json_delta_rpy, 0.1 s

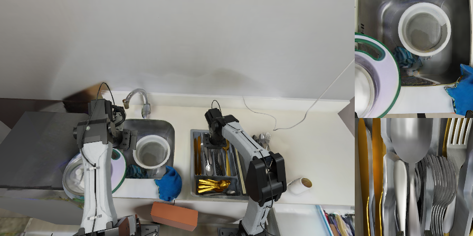R 374 -109 104, 14 0 -99, 5 -100 1, 19. L 274 277 293, 43 -1 -90, 0 -100 1, 92. Camera -69 72 877, 63 0 -78, 3 -100 3

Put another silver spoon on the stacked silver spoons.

{"right": {"position": {"x": 1.7, "y": -12.2, "z": 2.8}, "rotation": {"roll": -0.2, "pitch": 0.0, "yaw": -0.6}, "grip": 0.19}}
